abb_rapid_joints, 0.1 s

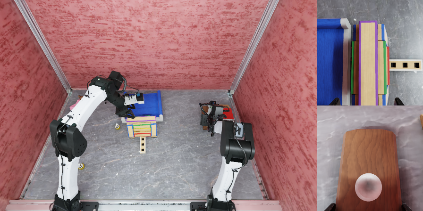R joints -8 115 61 9 -2 -2, 492 -369 19, 71 -6 -71, -9 -100 0, 66. L joints -20 123 125 -77 29 62, 408 68 191, 4 -52 -85, -100 -6 -1, 56. Camera -126 -62 893, 64 0 -77, 0 -100 0
T_ROB_R: MoveAbsJ [-8.0,115.4,61.1,9.4,-2.1,-2.1], vmax, fine, tool0;
T_ROB_R: g_MoveTo 65.8;
T_ROB_L: MoveAbsJ [-20.1,123.3,125.3,-77.1,29.0,62.5], vmax, fine, tool0;
T_ROB_L: g_MoveTo 56.1;

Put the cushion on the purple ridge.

T_ROB_R: g_MoveTo 59.7;
T_ROB_L: g_MoveTo 57.4;
